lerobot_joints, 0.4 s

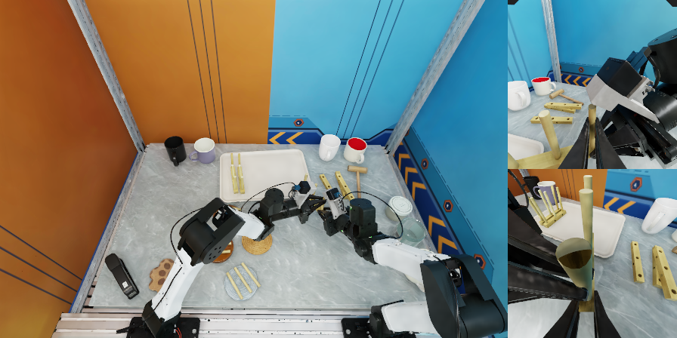R joints 12 79 26 20 -14 -10, 347 -188 88, 74 41 -53, 49 -87 1, 18. L joints -45 131 72 61 30 -4, 354 -174 145, 26 -97 3, -97 -25 5, 8. Camera -129 51 874, 65 0 -76, 0 -100 0
{"right_j1.pos": 11.7, "right_j2.pos": 79.0, "right_j3.pos": 26.1, "right_j4.pos": 19.6, "right_j5.pos": -14.5, "right_j6.pos": -9.6, "right_grip.pos": 19, "left_j1.pos": -45.2, "left_j2.pos": 130.8, "left_j3.pos": 71.8, "left_j4.pos": 61.0, "left_j5.pos": 29.8, "left_j6.pos": -4.3, "left_grip.pos": 8}

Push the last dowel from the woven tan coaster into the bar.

{"right_j1.pos": 12.0, "right_j2.pos": 78.8, "right_j3.pos": 26.0, "right_j4.pos": 19.8, "right_j5.pos": -14.6, "right_j6.pos": -9.4, "right_grip.pos": 0, "left_j1.pos": -45.3, "left_j2.pos": 129.8, "left_j3.pos": 71.3, "left_j4.pos": 58.3, "left_j5.pos": 29.7, "left_j6.pos": -1.4, "left_grip.pos": 0}
